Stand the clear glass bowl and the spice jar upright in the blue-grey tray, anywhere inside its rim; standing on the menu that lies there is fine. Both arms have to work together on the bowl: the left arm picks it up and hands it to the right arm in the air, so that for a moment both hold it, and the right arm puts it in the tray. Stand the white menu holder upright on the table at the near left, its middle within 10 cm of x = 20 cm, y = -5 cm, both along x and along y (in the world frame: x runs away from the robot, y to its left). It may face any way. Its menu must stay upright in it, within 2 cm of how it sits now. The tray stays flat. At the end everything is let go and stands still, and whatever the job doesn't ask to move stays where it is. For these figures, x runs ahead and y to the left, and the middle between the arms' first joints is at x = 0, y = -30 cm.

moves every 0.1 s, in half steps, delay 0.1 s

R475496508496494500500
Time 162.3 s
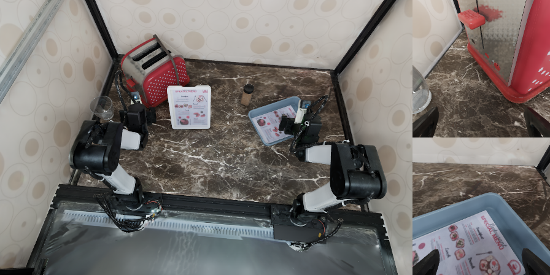C562 R596701387511545589599496490093 L430703395471544585596516524093

R447490518492486501500
R403480536484474501500
R366470551478466502500
R350472552472462502500
R351490542464462501500
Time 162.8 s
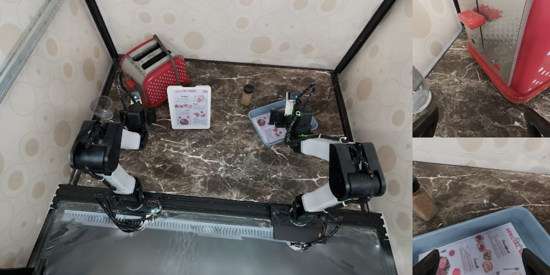C562 R583697393500547588600496502093 L430703395471544585596516524093

R376516526458468499500
R393526515458472499500
R426528502466480499500
R447524494474486500500
R471524488480492500500
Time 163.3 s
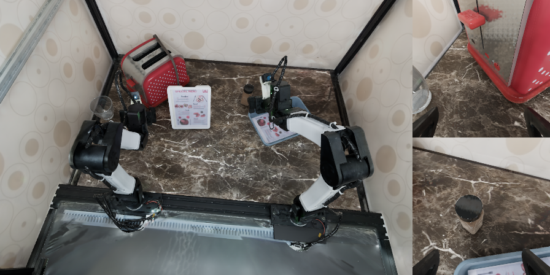C562 R557691403481559578597498525093 L430703395471544585596516524093

R483520491486496501500
R490514495490498501500
R490508497492498503500
R490506499494498502500
R490504501
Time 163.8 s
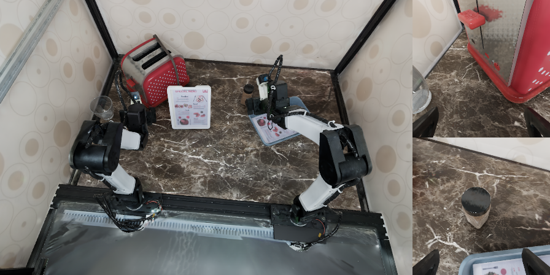C562 R556693402480564574596498527093 L430703395471544585596516524093

R492504501
R494504500
R496502498
hold
hold
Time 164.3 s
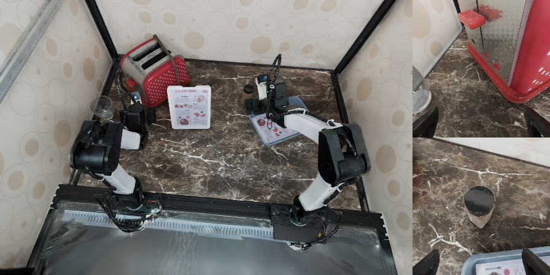C562 R554694402479565573596500528093 L430703395471544585596516524093

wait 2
R497510516502506500489
R492522531502512500489
R485546557502524500493
R482560578502534500500
R485558583506538500500
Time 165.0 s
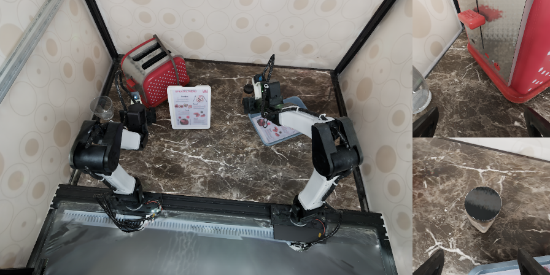C562 R552698405481567572597501525082 L430703395471544585596516524093

R490550581508540499500
R501528562510534499500
R506510550510528499500
R512498529508520499500
R514492519508514497500
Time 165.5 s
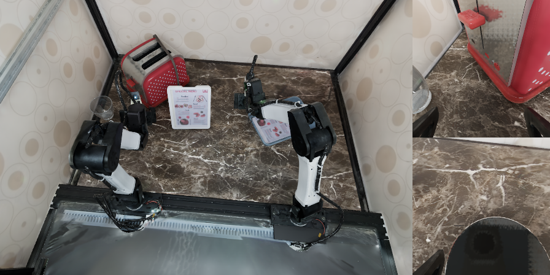C562 R547710418494567574600501507081 L430703395471544585596516524093

R513496509506510498500
R510500505504506498500
R508500505504506498500
R508500505504504498500
R506500504
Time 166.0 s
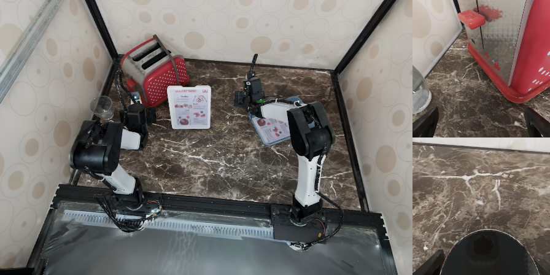C562 R548709420497566575600501504081 L430703395471544585596516524093

R504502502
R504504500
R502506498
R502506498
R502506496
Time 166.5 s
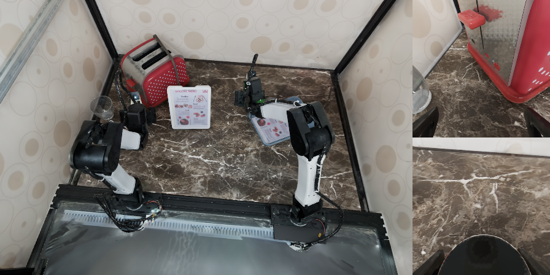C562 R548709420498564576600500502081 L430703395471544585596516524093

R502504496
R502504496
R502504496
R502504496
R502504496
R502502498
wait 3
R500500500500500500460
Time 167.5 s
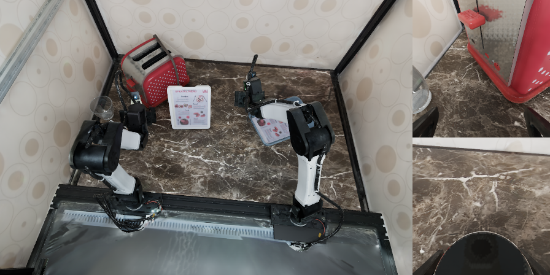C562 R549710420498565576600500502081 L430703395471544585596516524093

R500498500500500500460
R500498500500500500460
R500498500500500500460
R500500500500500500460
R500498500500500500460
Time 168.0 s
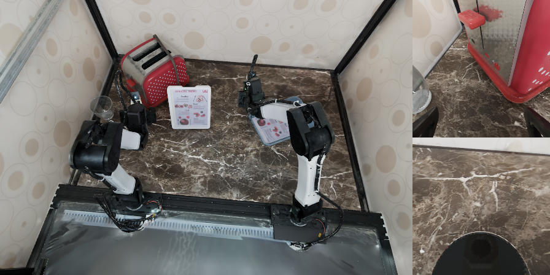C562 R549710420498565576600500502048 L430703395471544585596516524093

R500476498
R502454498
R511420483
R518388470500496500490
R532372449504492502490
R541368435510488503490
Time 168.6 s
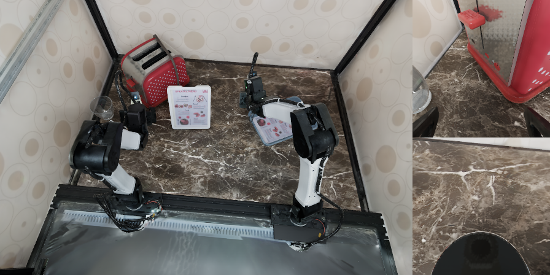C562 R550705416499569573600498503048 L430703395471544585596516524093

R563400407510484503490
R576434392508482503490
R573466388506480502490
R562478397510478503490
R542484424514478503490
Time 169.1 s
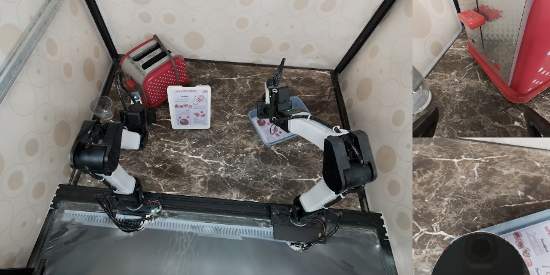C562 R565696393494570571600499510048 L430703395471544585596516524093

R528488446516482505490
R511482481518486505490
R500476502520488504490
R493464517520492504490
R492456521522494504490
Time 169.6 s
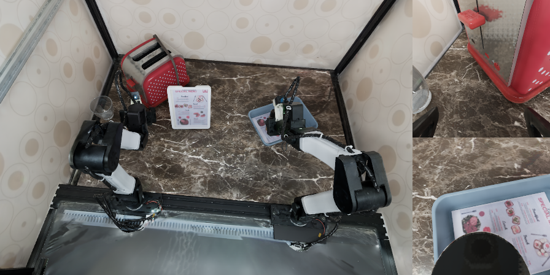C562 R572702381489572569599499516048 L430703395471544585596516524093

R494454523520496504490
R494456521518496505490
R493458519518496505490
R495458518516496505490
R497462516516498505490
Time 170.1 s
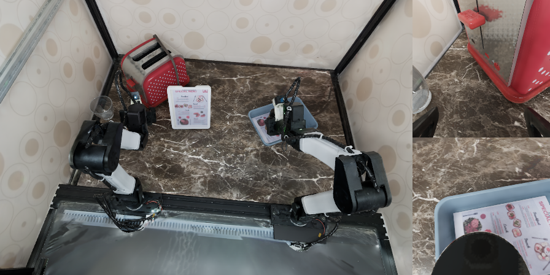C562 R571701382488570571598500518048 L430703395471544585596516524093

R499472512510498503490
R499486508506500502490
R498496504
hold
hold
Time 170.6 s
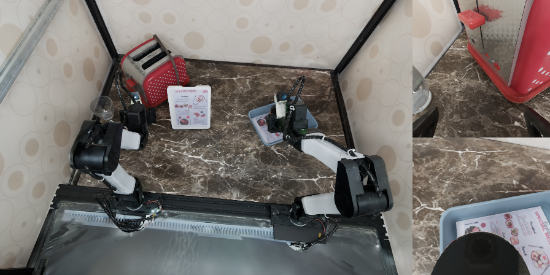C562 R571697383486565575598500519048 L430703395471544585596516524093

hold
R500512500
R500524502
R498548502
R500576498
R500588494494500498490
R500578496
R498548502
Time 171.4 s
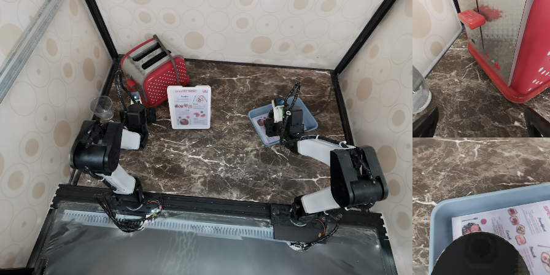C562 R571706383486566574598500519048 L430703395471544585596516524093

R498528506
R498522500
R500524494
R499516492496500498524
R501510490494500498524
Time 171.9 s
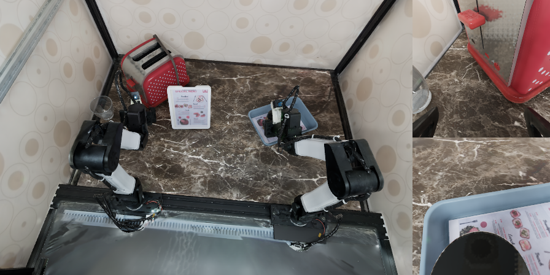C562 R570708385486563576598500519049 L430703395471544585596516524093

R501512490494500498522
R503514488492500499500
R502492478492500499500
R504470470492500499500
R504430456492498499500
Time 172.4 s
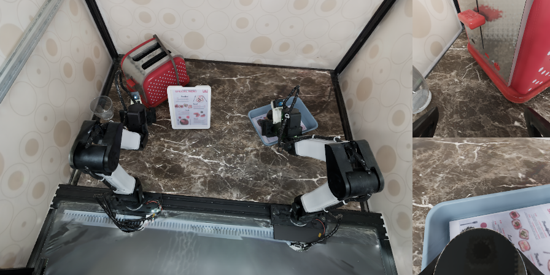C562 R571706385485562577598500519071 L430703395471544585596516524093

R506408445490498499500
R492410448484488501500
R476428452478478502500
R449464468470462504500
R428488482468450507500
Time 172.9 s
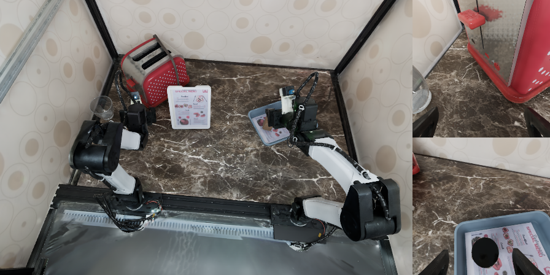C562 R569679382479554582597501524071 L430703395471544585596516524093

R406494497469436511500
R391496511471428514500
R381492516475422516500 L496494498498500500460
R377486514477420518500 L490488495496502498460
R377482512479418520500 L473472492488504497462
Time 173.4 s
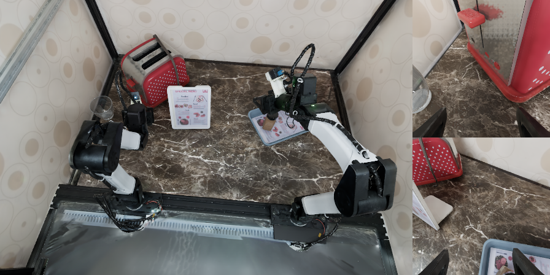C562 R552669389448556565582510557071 L430704395471545584596516524064

R372482508480418522500 L457456489481506493482
R367494499478418520500 L443448492471510492490
R367506489476418520500 L439454491463516491500
R366524479475422518484 L441478485451522490500
R367538472473426516484 L444500476445524488500
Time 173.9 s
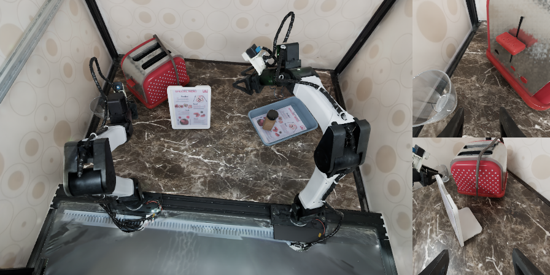C562 R529659400419548533545516588068 L416692395472553580596514524036

R383552465473438514491 L458512475447526486500
R399556462473448510500 L468518478451526486500
R431554459472462506500 L484524481459524487500
R451544466476472504500 L495520484469520490500
R475538468476482502500 L507514487481514493500
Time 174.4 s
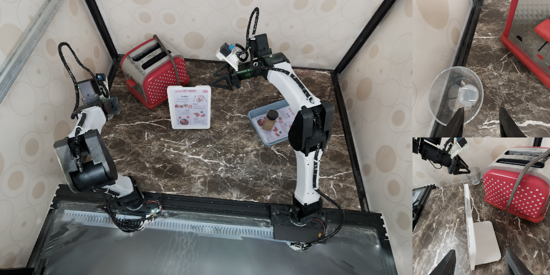C562 R508662400409542504513520597056 L404691393482573565598513513036

R488536471478488500500 L507506493490510495500
R492536473478490498500 L506500500496508496500
R492536477478492498500 L502494506498506498500
R492536479478492498500 L501492508
R492540479478494498500 L499490510
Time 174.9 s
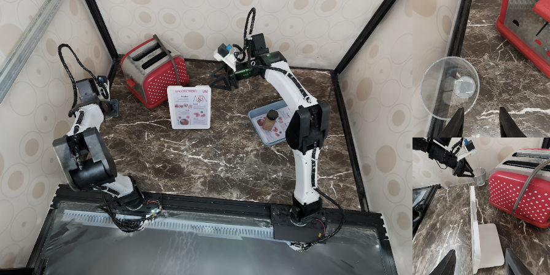C562 R507662399408540500509521597056 L405693390486578561599511508036

R494538480480494496500 L499492508
R497528482484496497500 L498496504
R499516488490498497500
R502504494
hold
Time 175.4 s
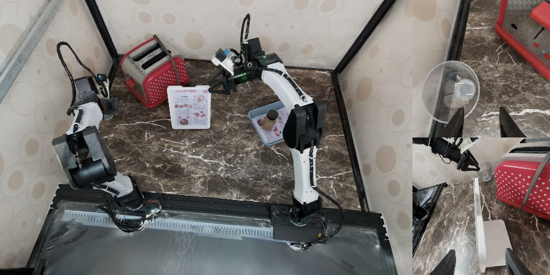C562 R506667396409541493507530595056 L405692391487578561599511507036

hold
hold
hold
R490504499 L497508508
R478508498 L495518514
R456520496 L488534529
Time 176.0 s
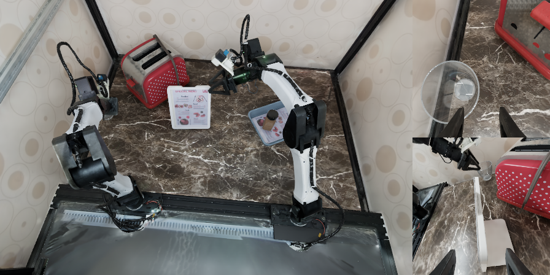C562 R506667396409542493507530595056 L405692392488578561599511507036

R437526495 L483542541
R434530499 L482542548
R440530507502504500500 L482532548508500503500
R459524515502506500500 L485514539510500503500
R476526522502508498500 L488506531510500503500
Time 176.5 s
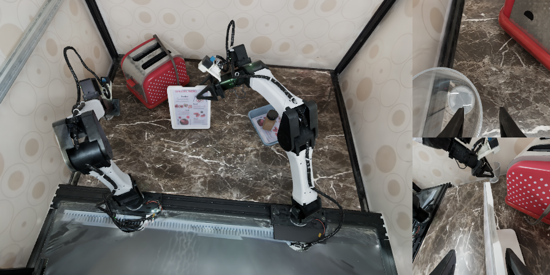C562 R494671391409540489501530595056 L403703397489581558599510506036

R490522523500510496500 L492496523508500503500
R496516520502510496500 L493494517508500503500
R497514516500508496500 L495492510506500502500
R497516514500508496500 L497494508
R499514512500506496500 L498496506
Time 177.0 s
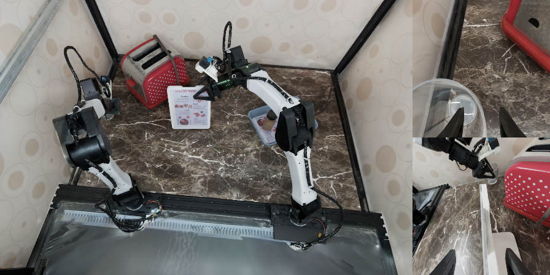C562 R492672393409539490502530595056 L402704400488579560599510506036

R499514512500506496500 L498496506
R499512510500506496500 L498496506
R499510508 L500498504
R500508504
R500504502
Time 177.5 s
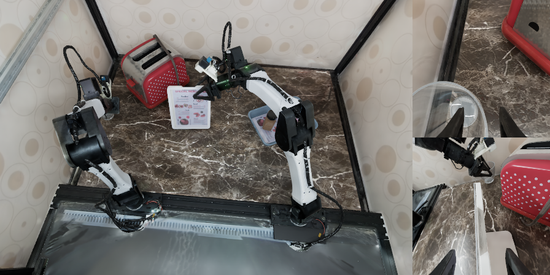C562 R491673394409541493505530595056 L402703400488578561599510506036

hold
hold
hold
hold
R500498500500498500460
R500498500500498500460
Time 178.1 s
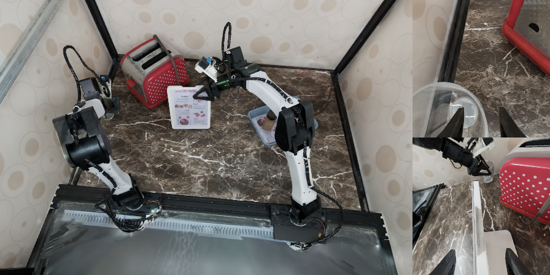C562 R491674394409541493506530595046 L402703401488578562599511506036

R500496500500498500462
R500496500502500500482
R502494498500500500486
R502494498500500500486
R497484490500500500486
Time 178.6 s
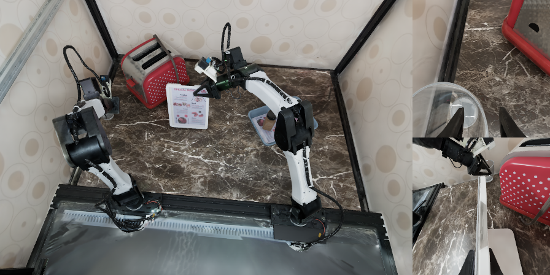C562 R491674394409542493506530595014 L402703401488578562599511506036

R494474480
R482458455500506500490
R472444430500510500490
R460440397498518502490
R448436382500522504490
R442440374503528508490
R440444382503534510490
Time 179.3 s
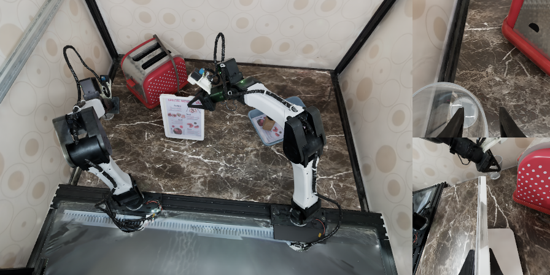C562 R485673377411546497513531594014 L402703401488578562599511506036

R443446392505540512490
R448446402505542514490
R456448421505540514490
R465448439507538515490
R478448470507532515490
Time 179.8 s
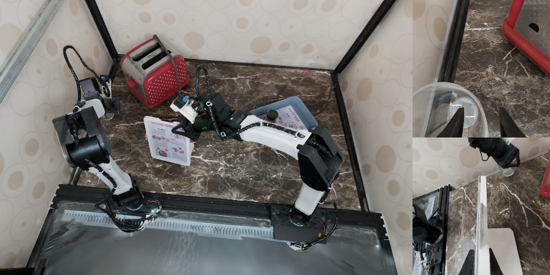C562 R474673353413548509526530592014 L402703401488578562599511506036

R489448489507528515490
R498448506509520515490
R505448510509516515490
R507448511509512515490
R507448509509510515490
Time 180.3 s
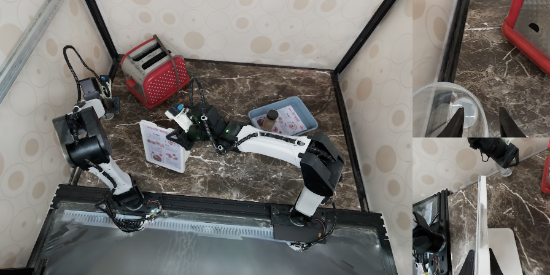C562 R470673346414548518535530589014 L402703401488578562599511506036

R507448509509508515490
R507448509509508515490
R503448508509506515490
R497450508509504513490
R493452507509500515490
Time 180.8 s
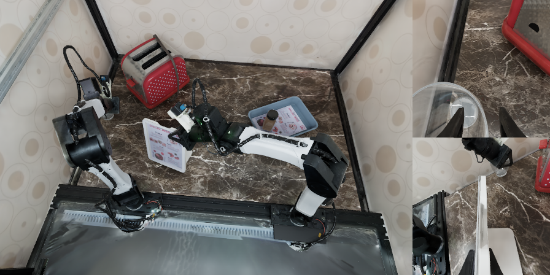C562 R472673347415548522540529587014 L402703401488578562599511506036

R490454503507498513490
R490460501507496513490
R492468501505496512490
R492478501503496508490
R494486498
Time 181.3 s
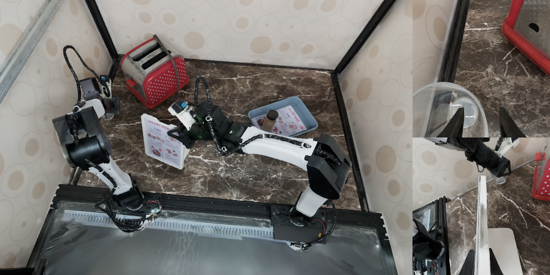C562 R472668348413543524539529588014 L402703401488578562599511506036

R496494496
R496496498
R498496500
R498496502
R498496502
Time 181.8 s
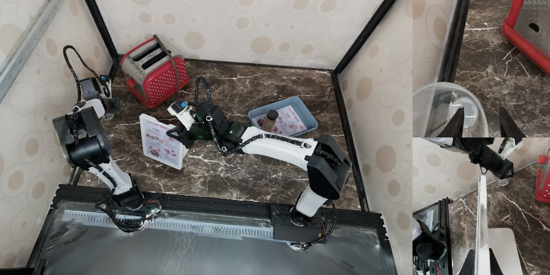C562 R471668347412542523537529588014 L402703401488578562599511506036

hold
hold
R500506500
R500508500
R502508500
R504520500 L500500500500500500464
